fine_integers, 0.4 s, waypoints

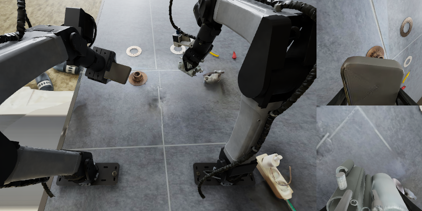R 408 -148 122, 13 11 -99, 78 -62 3, 69. L 344 173 147, 46 -18 -87, 81 -31 50, 68. Camera -46 -4 560, 50 0 -87, 0 -100 0
40836,-14776,12163,-27784,-13429,-2584,6887,34433,17320,14729,22080,15258,4025,6827

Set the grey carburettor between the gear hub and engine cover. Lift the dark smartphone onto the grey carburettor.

41842,-9277,8163,-24224,-18180,-1788,2811,35032,16919,15129,21845,14947,4225,2764
